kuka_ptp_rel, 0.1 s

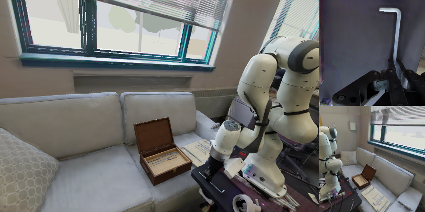R joints 80 12 -20 -171 -43 184 96, 87 260 340, 0 -1 -100, -12 99 -1, 4. Camera -196 864 991, 73 -53 -43, -52 -84 16

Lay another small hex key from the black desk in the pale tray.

PTP_REL {A1 -7.49, A2 -3.25, A3 8.83, A4 -0.55, A5 10.62, A6 -3.01, A7 -9.78}
GRIP(0.0)
